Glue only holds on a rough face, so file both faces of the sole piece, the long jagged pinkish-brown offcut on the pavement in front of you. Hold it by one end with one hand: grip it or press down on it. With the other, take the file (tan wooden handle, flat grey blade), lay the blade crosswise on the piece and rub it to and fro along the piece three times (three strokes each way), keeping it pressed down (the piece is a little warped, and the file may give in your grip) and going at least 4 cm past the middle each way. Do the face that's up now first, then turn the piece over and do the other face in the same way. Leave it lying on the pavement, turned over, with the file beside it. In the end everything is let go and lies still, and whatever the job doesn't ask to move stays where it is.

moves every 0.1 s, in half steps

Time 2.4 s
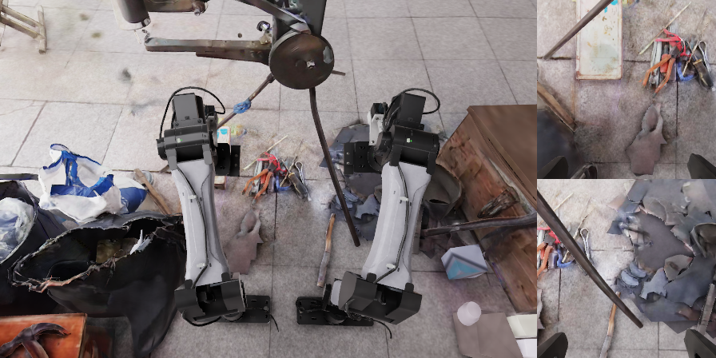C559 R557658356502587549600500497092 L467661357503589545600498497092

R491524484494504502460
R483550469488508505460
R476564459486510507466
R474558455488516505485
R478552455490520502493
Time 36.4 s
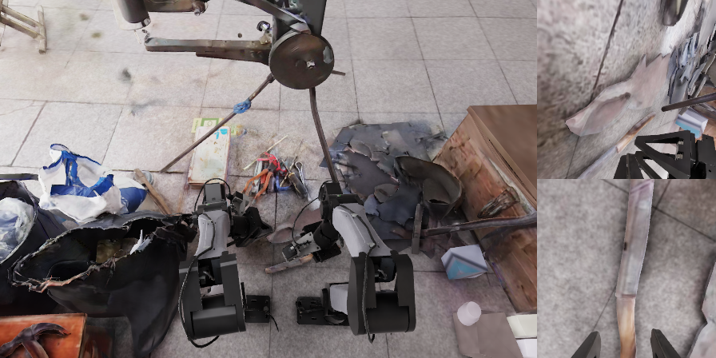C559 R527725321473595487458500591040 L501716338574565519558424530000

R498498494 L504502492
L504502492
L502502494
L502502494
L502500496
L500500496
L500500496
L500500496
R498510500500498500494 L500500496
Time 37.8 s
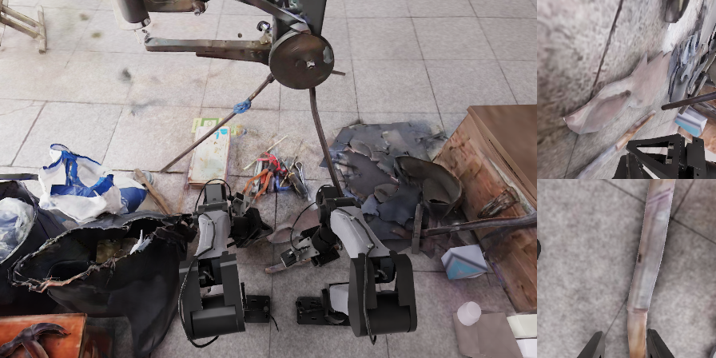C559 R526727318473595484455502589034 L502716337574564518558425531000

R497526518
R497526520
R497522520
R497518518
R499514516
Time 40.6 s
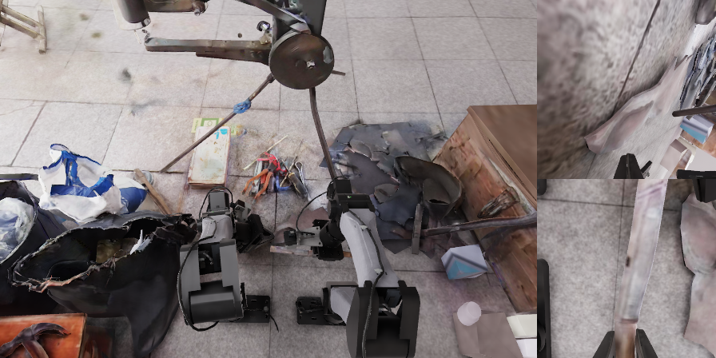C559 R530715320473596494498505600017 L503725336575564517557425534000

R529474523501556488490 L496504510504496504500
R529476527503556488490 L496504510502496504500
R529478529503558488490 L496504508
R529482531505558488490 L496502510502496504500
R530484533507558488490 L496502510
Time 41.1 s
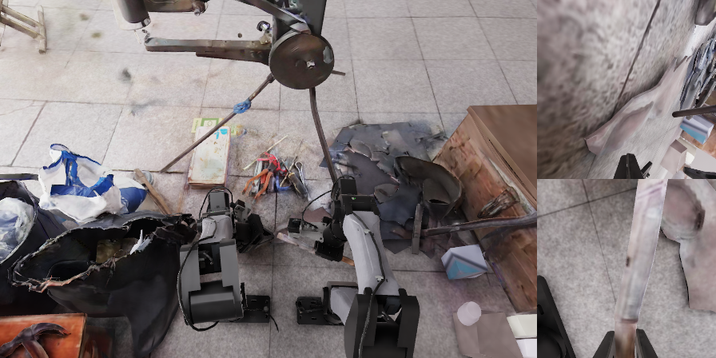C559 R532714321476597498530509595017 L503725336575564517556425534000

R530488537509558488490 L496502510
R530490539511558487490 L496502510502498504500
R530496543514558489490 L496502510502498504500
R530500545514560489490 L496502510502498504500
R530508545514560489490 L496502510502498504500
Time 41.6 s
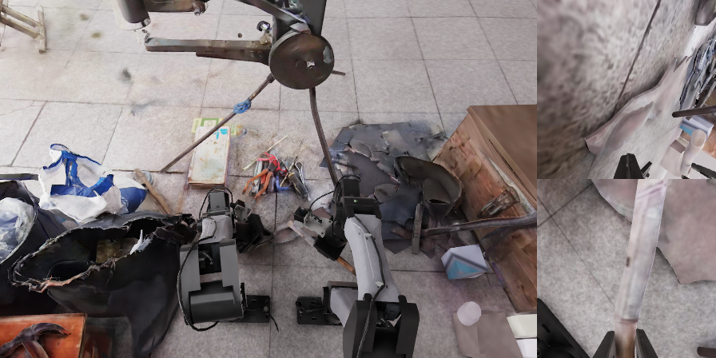C559 R535714323480598504559508581017 L503725336575564517556425535000

R528512543514560491490 L496502510502498504500
R528514543516560491490 L496502510502498504500
R530514545518560491490 L496502510502498504500
R530514545520558491490 L496502508502498504500
R528512545520554491490 L496502506
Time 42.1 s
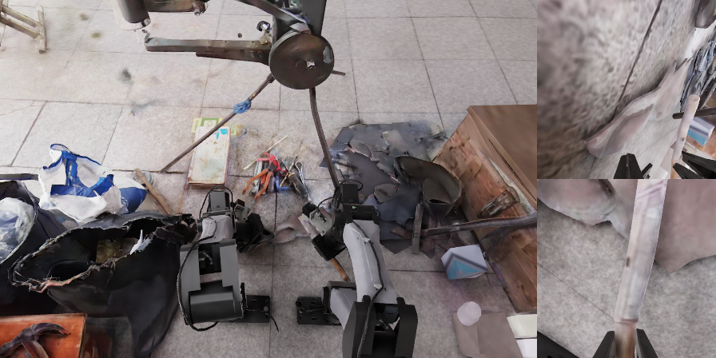C559 R537719324484598509581508558017 L502725337574565518557425535000

R528508545520546493490 L496502504
R526506545520540493490 L498500504
R524506543520536493490 L498500504
R524506539520534491490
R524506539520532491490
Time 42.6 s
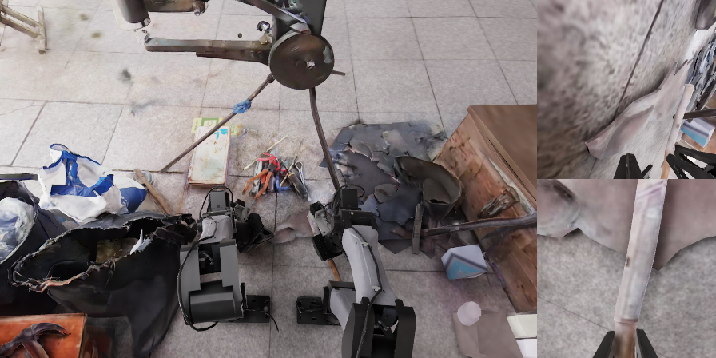C559 R538723325487598512592508539017 L502725337574565518557426535000

R522500539520524491490
R522496539520518491490
R520490539520512491490
R520490537518508491490
R520490535518506491490
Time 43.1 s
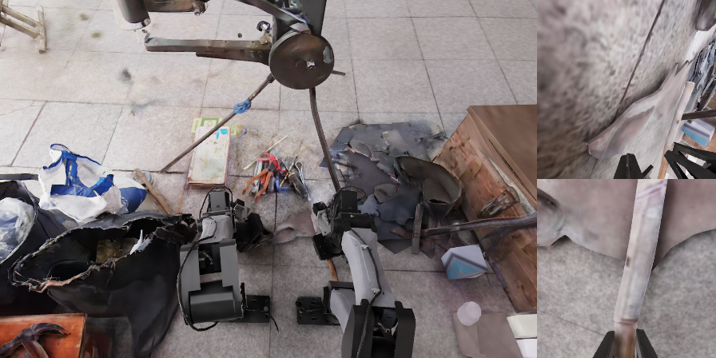C559 R538724325488598514594507533017 L502725337573565519557426535000

R518490535518504491490
R518490535518504491490
R518490533516504491490
R518490533516504491490
R518490533516504491490
R518490533516504491490
R518490533516504491490
R518490533516504491490
R515490531516504491490
R513492523512504493490
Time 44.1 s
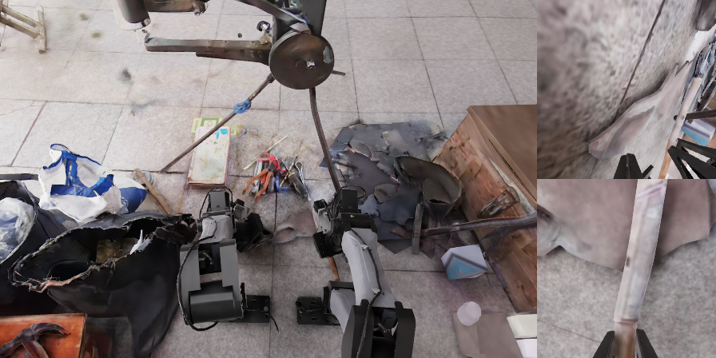C559 R539723328490598519594504533017 L502725337573565519557426535000

R509492518508504496490
R507494512506502498490
R504494510
R504494510
R504496508
R504496508
R502496508
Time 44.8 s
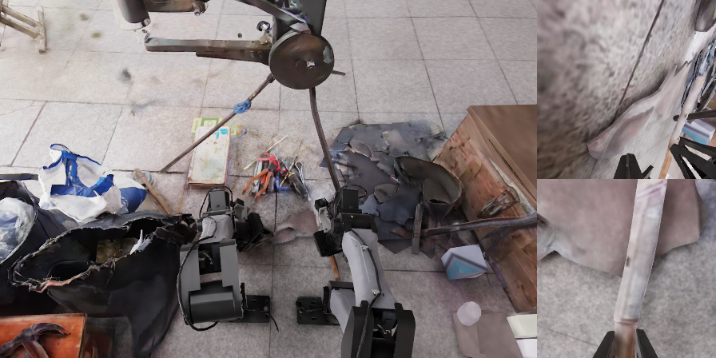C559 R540723329491597520595503532017 L502725338573565519557426535000

R502496508
R502496508
R502496508
R502498508 L502512500
R504500510 L504524498
R505502512 L504534498
R504506510506498500490 L506542492
R504508508 L501542482496498504500
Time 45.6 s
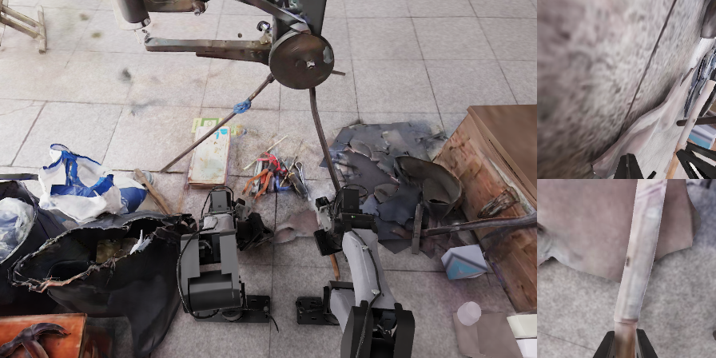C559 R541723330491597522595502531017 L503729339573565519558426534000

R502510506 L497536478494496506500
R502508508504496500490 L489536472489496513500
R502506508504496498490 L484542467485496517500
R502508506504496500490 L480548461483496519500
R502506506 L478552455479496521500
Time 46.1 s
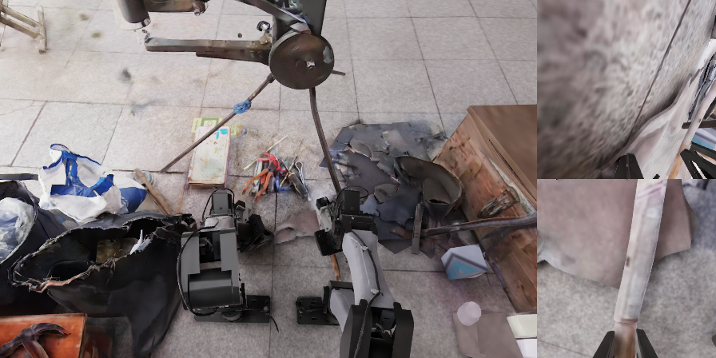C559 R541724331492597524595501531017 L503730339573566519558426535000

R502506504 L474556451477494523500
R500504506 L472560447475494525500
R498506504 L469564445475494529500
R498506504 L467568441473494531500
R498506502 L463572440471494533500
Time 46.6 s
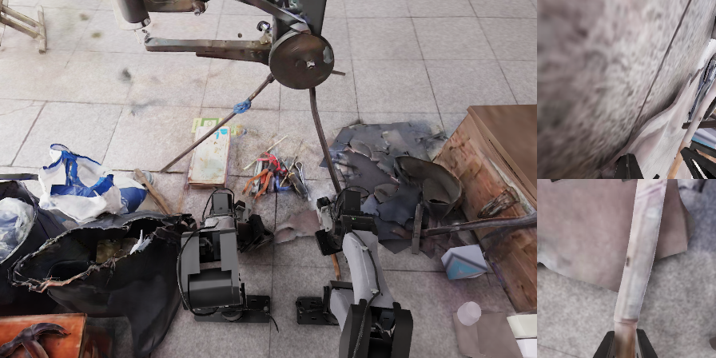C559 R542724331492596525595500531017 L503730339573566520558426535000

R498506502 L461574438472494535500
R498506502 L463574438472494535500
R498506502 L463574438472494535500
R498506500 L463574438472494535500
R498506500 L461574438472494535500
R498506500 L461574438472494535500
R498506500 L463574438472496535500
R498506500 L463574438472496535500
R498506500 L463574438472494535500
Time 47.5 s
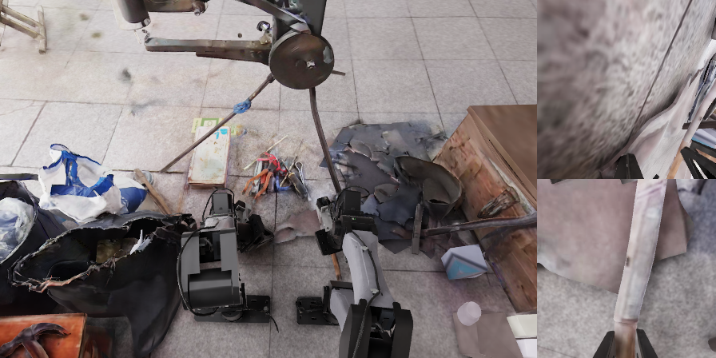C559 R542725331492596525595500531017 L503730339573566520558426535000

R498506500 L463574438472494535500
R498504500 L461574438472494535500
L463574438472496535500
L463574438472496535500
R496500500 L461574438472494535500
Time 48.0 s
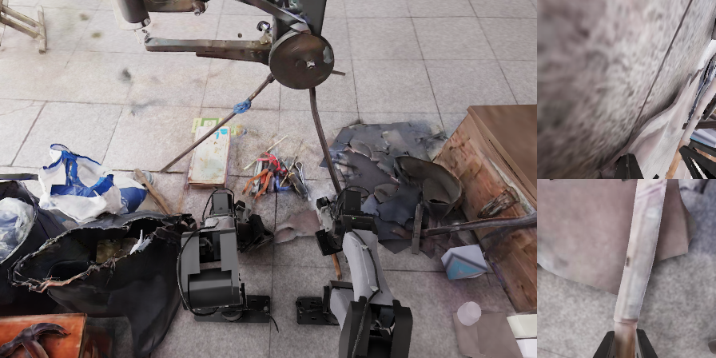C559 R542725331492597525595500532017 L503730339572566520558426535000

R496500500 L463574438472494535500
L463574438472494535500
L461574438472496535500
R496500498 L461574438472496535500
L463574438472496535500
L463574438472496535500
L461574438472494535500
R498504500 L461574438472494535500
R498508500 L463574438472496535500
R498510500 L463574438472496535500
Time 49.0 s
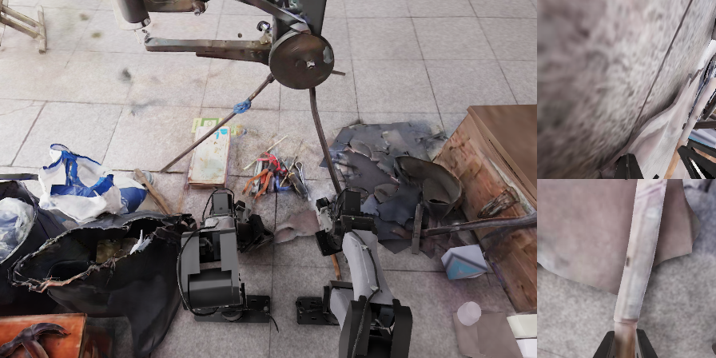C559 R542726331491597525595500532017 L503730339572566520558426535000

R500510500 L461574438472494535500
R500510502 L463574438472494535500
R500512502 L463574438472494535500
R500500500 L461574438472496535500
R500500500 L461574438472496535500
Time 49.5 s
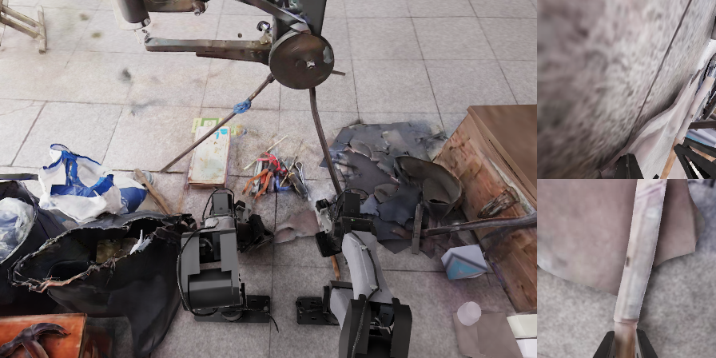C559 R542727331491597525595500532017 L503730339573566520558426535000

L461574438472496535500
L461574438472494535500
R482506495498494506490 L461574438472494535500
R465512490497488512490 L461574438472494535500
R447512486499486512490 L461574438472494535500
R431508485499486512490 L461574438472494535500
R421506482499490512490 L461576438472494535500
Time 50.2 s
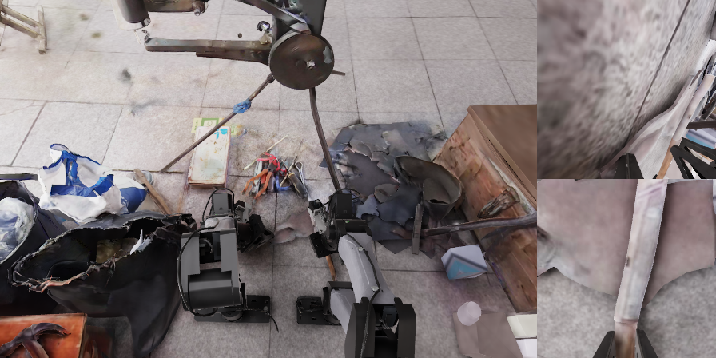C559 R536727332489596526592500538017 L503730339573566520557426535000

R421506476497494512490 L461576436470494535500
R425506475494500510490 L461576436470494535500
R429502477494504508490 L459580432468494538500
R433496481494506506490 L463576434470496535500
R439496487496508502490 L463584426466496538500
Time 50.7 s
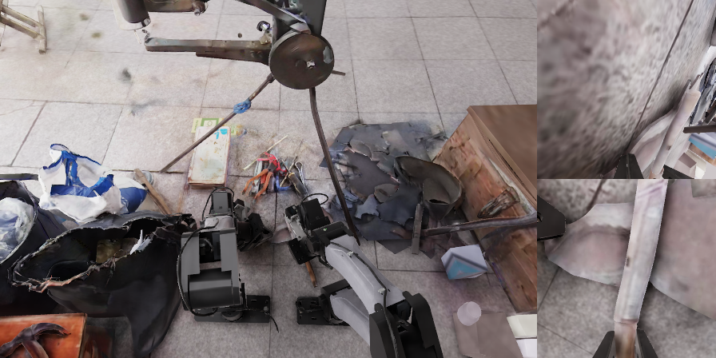C559 R521728327483596524589505546017 L502730340571567521559427534000

R448494496498512500490 L467576427467496532500
R438496501498510502490 L469574427467496530500
R440496505500508504490 L469572427467496530500
R442494505500506506490 L469572427467496530500
R448490504500504510490 L467572427467496532500
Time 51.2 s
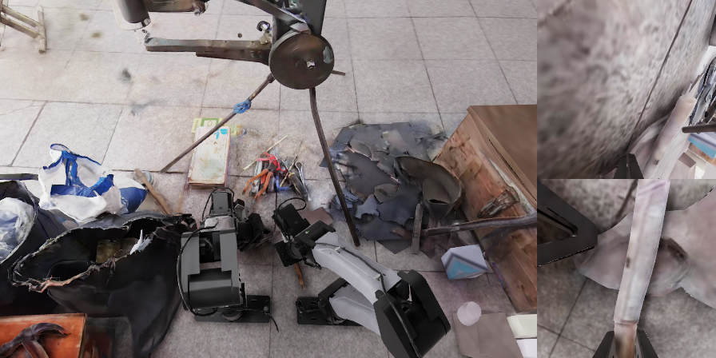C559 R514728326488596524591501542017 L502730340571567521559427534000

R448486504501500512490 L467572427467496532500
R456482504501498512490 L467572427467496532500
R462484504501496512490 L467574427467496532500
R498492506502506500490 L467574427467496532500
R536498508503518484490 L467574427467496532500
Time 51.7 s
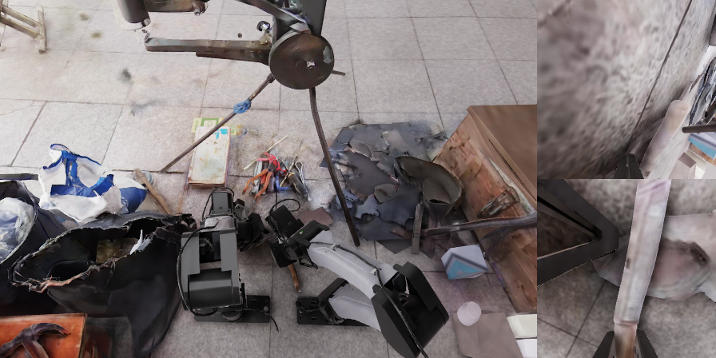C559 R511729325487597522590503543017 L502730340571567521559427534000

R545502510503520482490 L467574427467496532500
R561506513503518482490 L467574427467496532500
R573508513503516484490 L467574425467496530500
R581506510503512484490 L467574427467496532500
R586506508503508484490 L467574425467496532500
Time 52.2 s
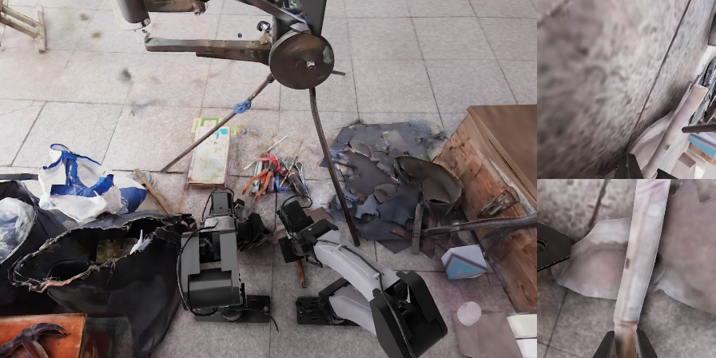C559 R518729329490596525594501533017 L502730340571567522559426534000

R584508506503506484490 L467574425467496532500
R580504504503502486490 L467574425465496532500
R576500505503498486490 L467574425465496532500
R584504504501502484490 L467574425465496532500
R584512502499502480490 L467574425465496532500
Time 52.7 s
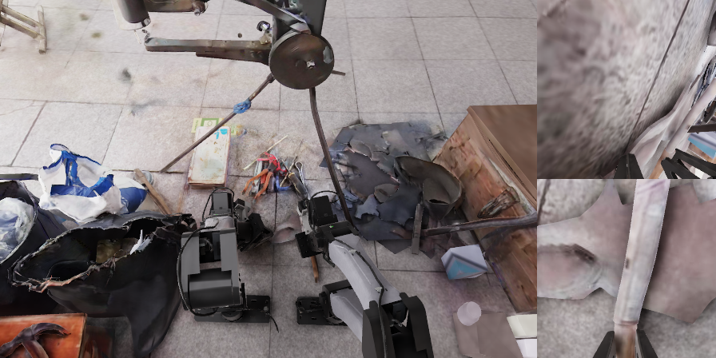C559 R529728332487595529595504531017 L502730340572566522559426533000

R586516500497502478490 L467574425465496532500
R582512498497502478490 L467574425465494532500
R580510498497504474490 L465574426465494532500
R568508497495502474490 L465574426465494532500
R558508497495500476490 L466574423465496532500
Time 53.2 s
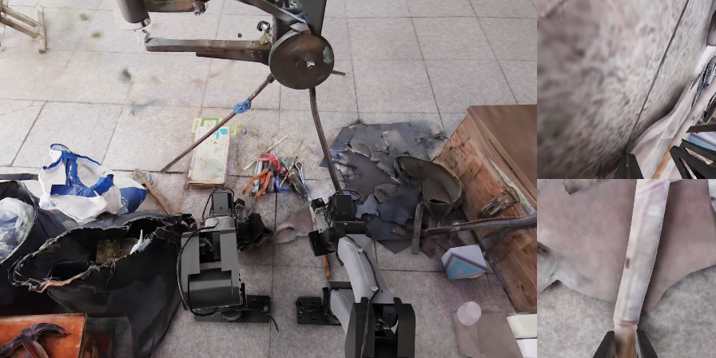C559 R537728333487595529595504530017 L502730340572566522559426533000

R550506498495502478490 L467574425465496532500
R544504498497504478490 L465574426465494532500
R509502488494492490490 L465574426465494532500
R479500477490482504490 L467574425465496532500
R459502474490480504490 L467574425465494532500
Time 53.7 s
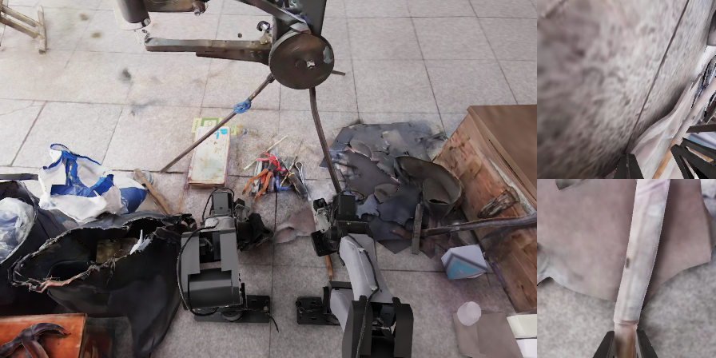C559 R538729333488595529595502531017 L502730340572566522559426533000

R445502472492480502490 L465574426465494532500
R429498471492484504490 L465574426465494532500
R418494468491488512490 L466574423465496532500
R425494469491496512490 L466574423463496532500
R429500471490500510490 L466574423463496532500
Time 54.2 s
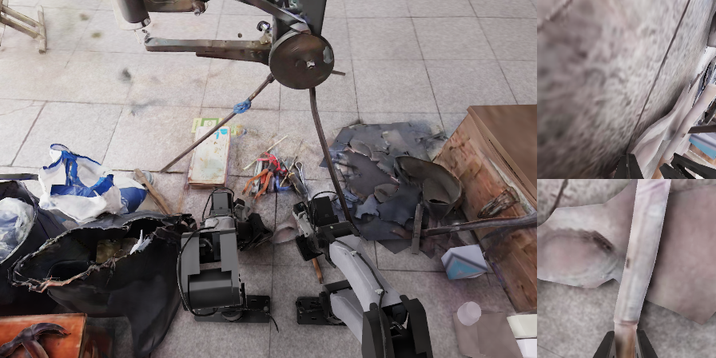C559 R525728330484595526590503544017 L502731340571567522559426533000

R437502481492506504490 L466574423463496530500
R442504491494510502490 L466572423465496530500
R446504500498512500490 L467572425465496532500
R438496505500508504490 L467570425465496532500
R444492507500504510490 L466572423465496532500
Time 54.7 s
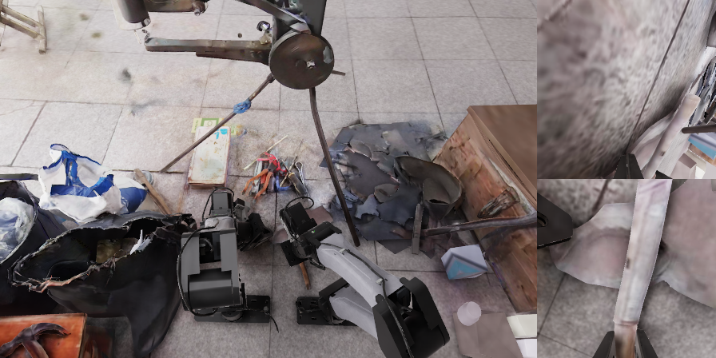C559 R518729327490596524591499542017 L502730340571566522559426533000

R440488505501500514490 L466574423465496532500
R438484501501498518490 L466574423463496532500
R442480501501496516490 L466574423463496532500
R446480502499496516490 L466574423463496532500
R450482502499496514490 L466572423465496532500
